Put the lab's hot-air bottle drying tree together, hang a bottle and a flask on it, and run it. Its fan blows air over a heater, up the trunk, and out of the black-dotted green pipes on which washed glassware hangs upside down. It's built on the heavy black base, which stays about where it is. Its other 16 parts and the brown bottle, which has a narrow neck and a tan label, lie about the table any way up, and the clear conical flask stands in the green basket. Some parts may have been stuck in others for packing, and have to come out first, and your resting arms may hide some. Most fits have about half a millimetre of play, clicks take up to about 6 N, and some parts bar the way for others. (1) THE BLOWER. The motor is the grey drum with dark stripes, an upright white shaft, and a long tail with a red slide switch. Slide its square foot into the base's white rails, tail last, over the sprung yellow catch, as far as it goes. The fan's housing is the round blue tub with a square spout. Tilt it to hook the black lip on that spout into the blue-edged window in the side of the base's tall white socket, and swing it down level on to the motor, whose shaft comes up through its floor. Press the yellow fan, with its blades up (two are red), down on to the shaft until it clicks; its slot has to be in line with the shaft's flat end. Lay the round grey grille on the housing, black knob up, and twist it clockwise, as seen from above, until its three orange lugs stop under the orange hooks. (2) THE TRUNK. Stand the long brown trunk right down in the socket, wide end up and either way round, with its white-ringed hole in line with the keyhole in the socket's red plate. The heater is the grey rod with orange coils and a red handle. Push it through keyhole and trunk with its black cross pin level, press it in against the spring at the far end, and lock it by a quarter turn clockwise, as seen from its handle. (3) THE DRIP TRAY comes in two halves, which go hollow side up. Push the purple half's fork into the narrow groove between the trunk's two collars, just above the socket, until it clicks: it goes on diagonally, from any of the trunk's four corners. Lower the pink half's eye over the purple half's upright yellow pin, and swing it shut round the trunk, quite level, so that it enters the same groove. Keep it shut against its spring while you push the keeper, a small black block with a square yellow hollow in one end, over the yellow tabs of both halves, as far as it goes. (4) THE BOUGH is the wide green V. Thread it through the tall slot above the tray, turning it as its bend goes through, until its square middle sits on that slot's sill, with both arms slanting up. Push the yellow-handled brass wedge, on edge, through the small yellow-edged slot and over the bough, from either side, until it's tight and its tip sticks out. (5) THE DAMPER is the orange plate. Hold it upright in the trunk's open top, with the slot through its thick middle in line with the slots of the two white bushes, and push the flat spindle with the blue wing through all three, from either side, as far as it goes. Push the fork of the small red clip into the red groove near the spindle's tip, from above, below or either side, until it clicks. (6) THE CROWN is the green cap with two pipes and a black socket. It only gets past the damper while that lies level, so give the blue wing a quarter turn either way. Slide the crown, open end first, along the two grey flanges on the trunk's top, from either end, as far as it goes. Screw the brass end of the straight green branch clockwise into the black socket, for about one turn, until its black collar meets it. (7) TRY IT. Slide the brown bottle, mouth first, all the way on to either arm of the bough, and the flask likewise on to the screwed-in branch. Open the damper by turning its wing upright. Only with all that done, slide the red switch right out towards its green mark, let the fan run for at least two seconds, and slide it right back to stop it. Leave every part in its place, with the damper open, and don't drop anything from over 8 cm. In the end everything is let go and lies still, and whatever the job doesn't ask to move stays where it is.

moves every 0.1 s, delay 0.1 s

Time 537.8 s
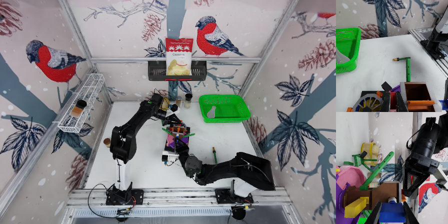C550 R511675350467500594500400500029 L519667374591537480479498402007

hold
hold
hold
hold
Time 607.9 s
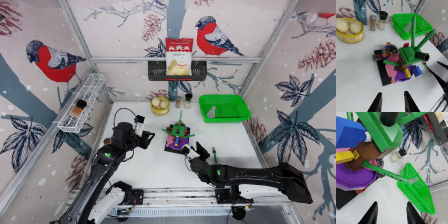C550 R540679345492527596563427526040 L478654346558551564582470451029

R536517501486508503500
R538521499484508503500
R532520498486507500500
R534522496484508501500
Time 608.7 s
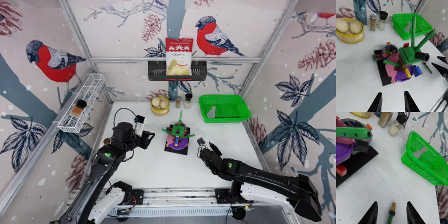C550 R562687348504552586584451525040 L478654346558551564582470451029

R536533483476510505500
R534534480475511505500
R532534478474511506500
R527532476474511507500
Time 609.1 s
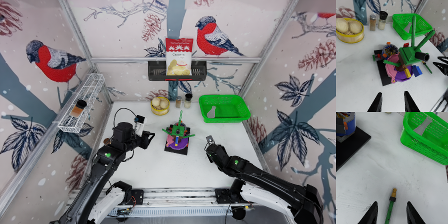C550 R571694346508565575591464521040 L478654346558551564582470451029

R524529476475510509500
R519527477475510510500
R516525478475510510500
R510523481475509511500
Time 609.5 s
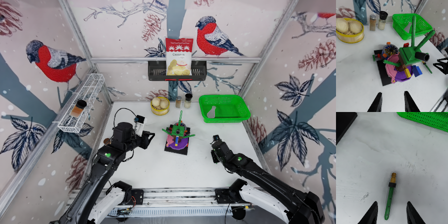C550 R578702344508581558598483510040 L478654346558551564582470451029

R507522484476508510500
R504517485480505507500
R501513486483503505500
R500511487485502504500
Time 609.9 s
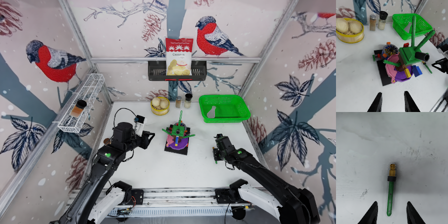C550 R579706344504588547600493504040 L478654346558551564582470451029

R502510489486502503500
R503511490486503503500
R503510491487502503500
R502508491488501502500
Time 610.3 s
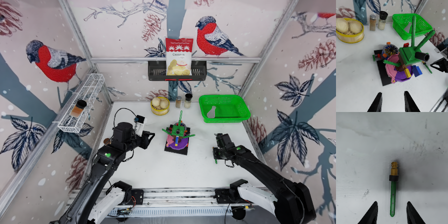C550 R579709344501592539600499499040 L478654346558551564582470451029

R501505490491500500500
R500502489493499499500
R501501489493498498500
R502501489493498498500
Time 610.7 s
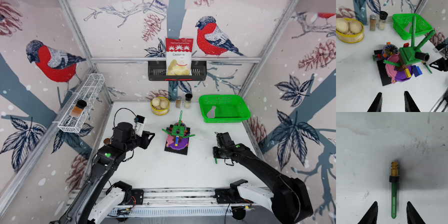C550 R579710345499593537600502498040 L478654346558551564582470451029

R503501488493498498500
R503503487494498497500
R504504487494499497500
R504503490495499498500
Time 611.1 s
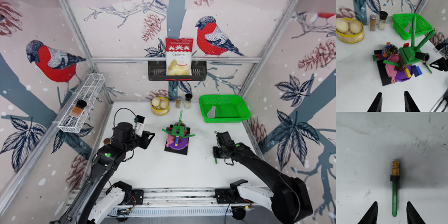C550 R579710344499594534600502498040 L478654346558551564582470451029

R503502493497499498500
R502501497
hold
hold
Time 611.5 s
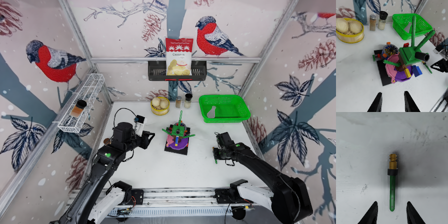C550 R580710342500595531600500499040 L478654346558551564582470451029

hold
hold
R500509505500501500500
R499516507500502500500
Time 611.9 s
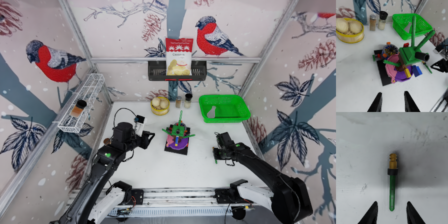C550 R580711342500595531600500499040 L478654346558551564582470451029

R499519508
R500521506
R501520504500503500500
R501519504
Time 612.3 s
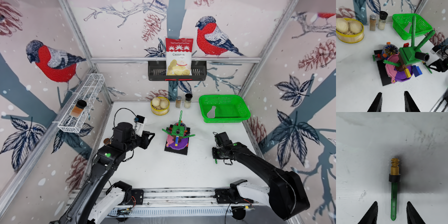C550 R579715345500595530600500499040 L478654346558551564582470451029

R501517503
R502515502
R503515501
R503515501
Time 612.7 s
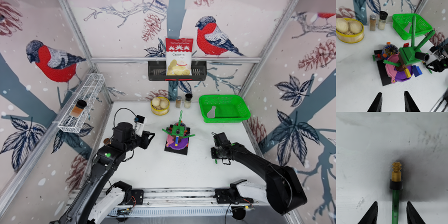C550 R579718346500595531600500499040 L478654346558551564582470451029

R503516500
R503513499
R503510498
R503508497
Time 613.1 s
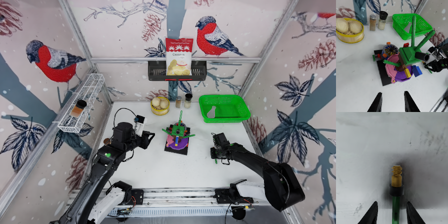C550 R579720347500595531600500498040 L478654346558551564582470451029

R503508496
R504508495
R504507496
R502504498
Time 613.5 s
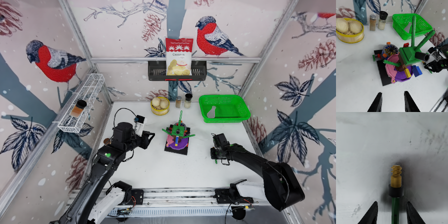C550 R579722346501595530600500498040 L478654346558551564582470451029

hold
hold
hold
hold
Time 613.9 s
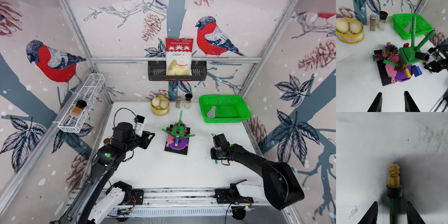C550 R579722346501595531600500497040 L478654346558551564582470451029

R500500499499500500460
R500500499500500500460
R500500499500500500483
R500500499500500500491
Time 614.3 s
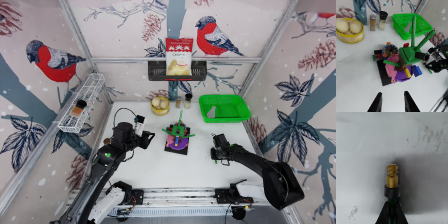C550 R580722346501595530600500496010 L478654346558551564582470451029

R501500499500500500491
R501500499500500500491
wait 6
R500485499
R500470499
R487456500498502504491
R473447503498506509491
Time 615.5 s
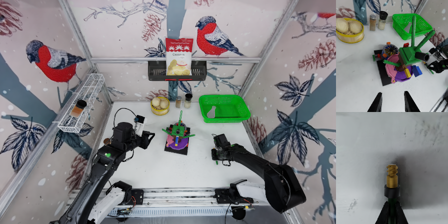C550 R579715345501596529600500495010 L478654346558551564582470451029

R459447497494510514491
R452450487489513518491
R451450480486515520491
R452449477485516521491
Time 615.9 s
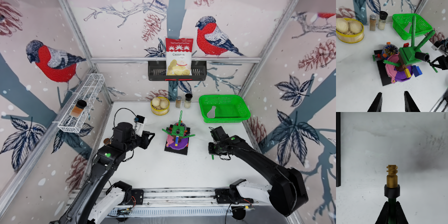C550 R564698344488596525598516487010 L478654346558551564582470451029

R455448475484516521491
R457446474483516521491
R461446475483514520491
R464448476484512519491
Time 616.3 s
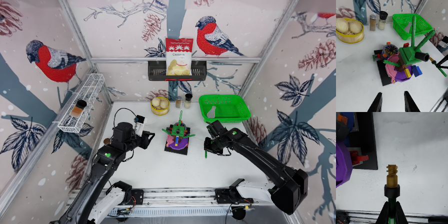C550 R553683340474595518591531473010 L478654346558551564582470451029

R467449477485510519491
R468449478485509519491
R466445481485508521491
R463442484485506522491
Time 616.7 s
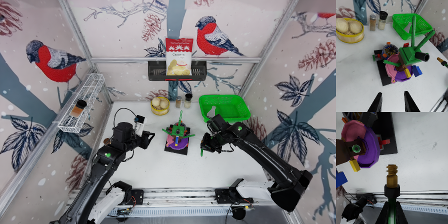C550 R544668335459590512582543461010 L478654346558551564582470451029

R458442489484505523491
R454443492483504523491
R451451496483503521491
R450458499482502519491
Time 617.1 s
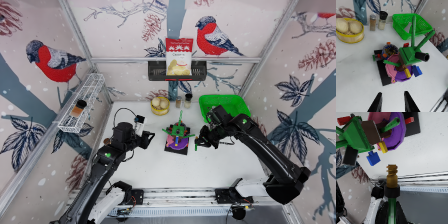C550 R530651334440580503568553449010 L478654346558551564582470451029

R452468502483501516491
R455475504484500514491
R459482504486500511491
R463485504488499510491
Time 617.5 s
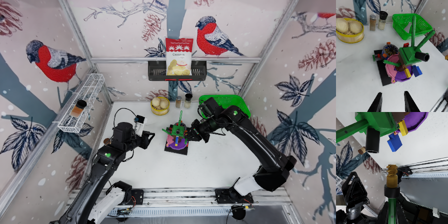C550 R518647337433574492562550439010 L478654346558551564582470451029

R467486503491499509491
R477486502495499508491
R482489504497499507491
R486491506498499507491
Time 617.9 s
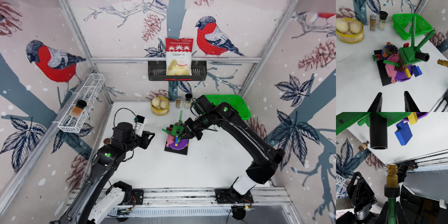C550 R514647337432572488560547436010 L478654346558551564582470451029

R486494508499498507491
R488496509499498506491
R490497509500498506491
R492498509500498506491
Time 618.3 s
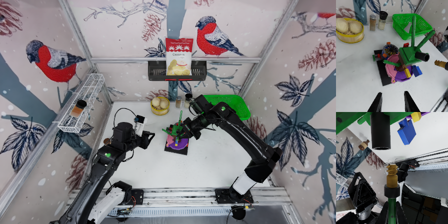C550 R512647339430571487560547435010 L478654346558551564582470451029

R493499510501498505491
R493500508501497505491
R493499506501497504491
R493498504501497504491
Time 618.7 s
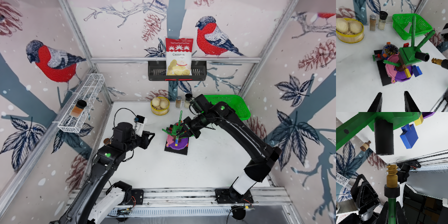C550 R512648340430570488559547434010 L478654346558551564582470451029

R493498503501497504491
R493497503501497504491
R493497503501497504491
R494497503501497504491
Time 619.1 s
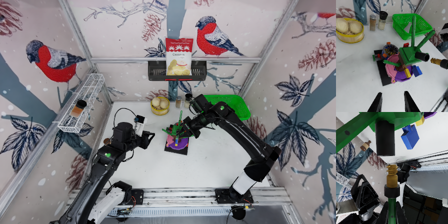C550 R511648341429569486559548435010 L478654346558551564582470451029

R496497502501498503491
R498496501
R499496500
R500497500
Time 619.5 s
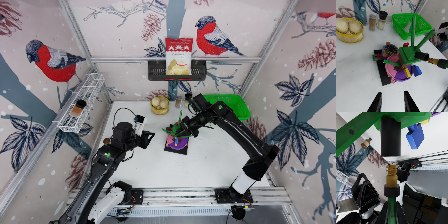C550 R511648341428568486559549436010 L478654346558551564582470451029

R500498500
R500498500
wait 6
R502501502
R503502504
R503503505
R503504505
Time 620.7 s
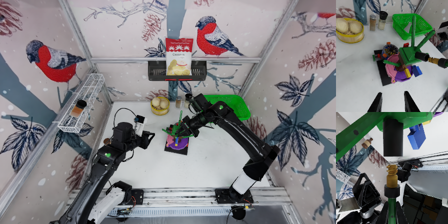C550 R511648342428568487559550436010 L478654346558551564582470451029

R501504502
R500504501
R500504500
R500504500
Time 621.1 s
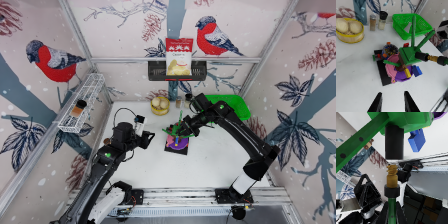C550 R511648343427568487559551437010 L478654346558551564582470451029

R500504500
R500504500
R500504500
R500504500
R500505500
R500504500
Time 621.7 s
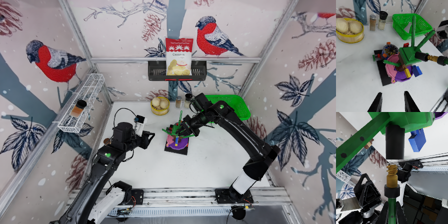C550 R511648343427567487559551437010 L478654346558551564582470451029

R500504500
R500502500
hold
hold
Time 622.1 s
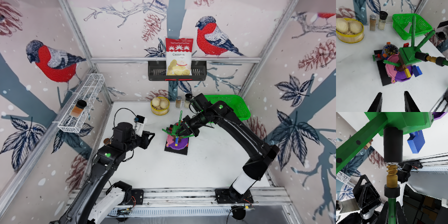C550 R511649343428568486559550436010 L478654346558551564582470451029

hold
R500502500
R501503501
R501504503
R501503504
R500503505
R500504505
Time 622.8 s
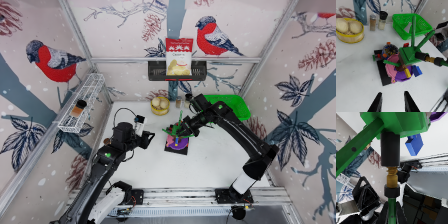C550 R512650343427567485559550436010 L478654346558551564582470451029

R500504505
R501503505
R501503505
R500504504
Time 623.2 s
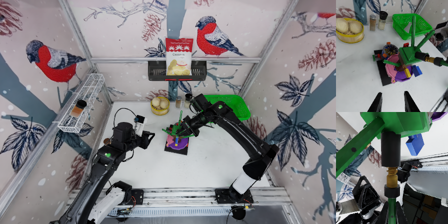C550 R512650343427567485559550436010 L478654346558551564582470451029

R500504504
R500504504
R500504504
R500503504
R500503504
R500503503
R500503503
R500503503
R500503503
R500503503
R500503503
R500503502
R501503502
R501503502
R501503502
R501503502
R501502502
R501500501
R501500502
R501499502
R502500503
R502501504
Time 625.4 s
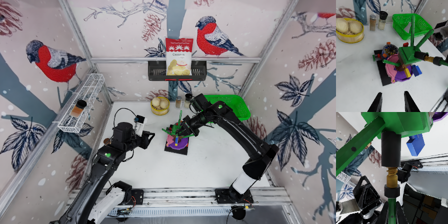C550 R512650344427566485559550437010 L478654346558551564582470451029

R502501504
R502501504
R502501504
R502501504
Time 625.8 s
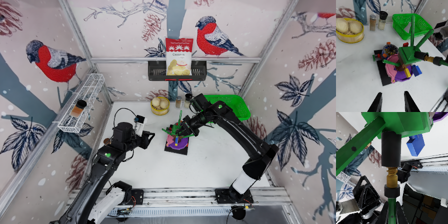C550 R511650344427567485559551437010 L478654346558551564582470451029

R502501504
R502501504
R502501504
R502501504
R502501504
R502501504
R502501504
R502501504
R502501504
R502500503
R501499501
R501498500
R501497499
R501496498
R500496497
R500496497
R501496497
R501496498
R501496498
R501495498
R501496498
R501496498
R501496498
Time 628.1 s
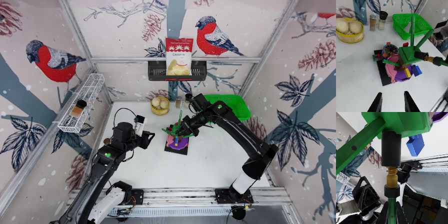C550 R511650344428568486559550437010 L478654346558551564582470451029

R501496498
R501496498
R501496498
R501496498
